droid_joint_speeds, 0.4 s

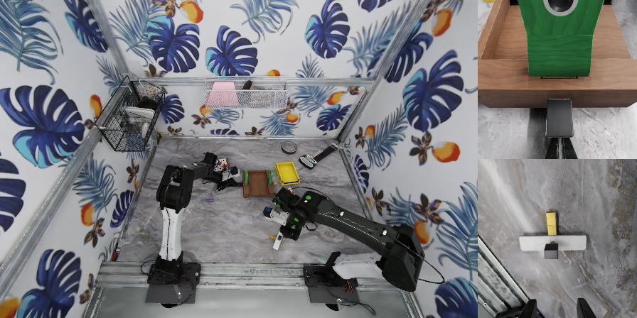R joints 48 75 56 -68 -2 -14, 140 -138 108, -1 7 -100, 88 -47 -4, 34. L joints -13 127 80 -23 52 66, 408 77 23, 2 -81 -59, -100 -3 1, 3. Camera -137 54 907, 63 0 -78, 1 -100 0

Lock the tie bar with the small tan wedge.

[0.09, 0.02, -0.06, 0.06, 0.01, 0.04, 0.64, 0.00, 0.00, 0.00, 0.00, 0.00, 0.00, 0.97]
